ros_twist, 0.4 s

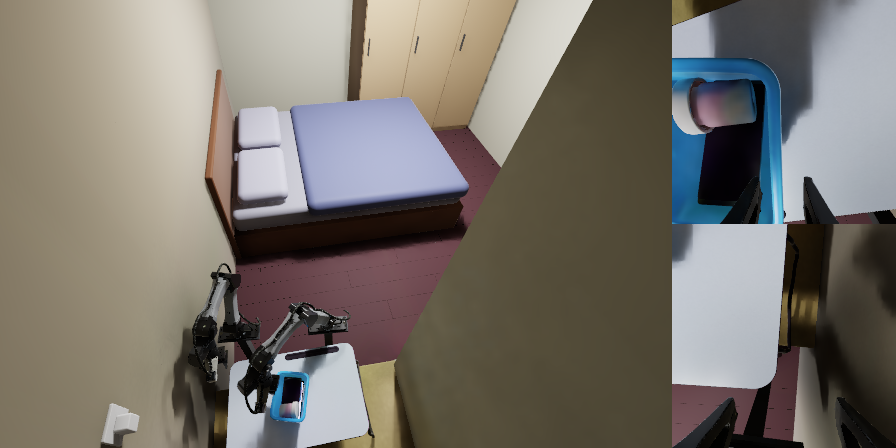R 223 -263 172, 32 3 -95, 17 -99 2, 71. L 336 -35 154, 23 4 -97, -17 -98 -8, 31. Camera 714 210 1604, -67 6 -74, 9 100 0

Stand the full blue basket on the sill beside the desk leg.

right_twist: {linear: {x: -0.001, y: 0.000, z: 0.000}, angular: {x: -0.01, y: 0.01, z: -0.01}}
right_gripper: {position: 0.072}
left_twist: {linear: {x: 0.001, y: -0.003, z: 0.001}, angular: {x: 0.01, y: 0.00, z: 0.01}}
left_gripper: {position: 0.030}
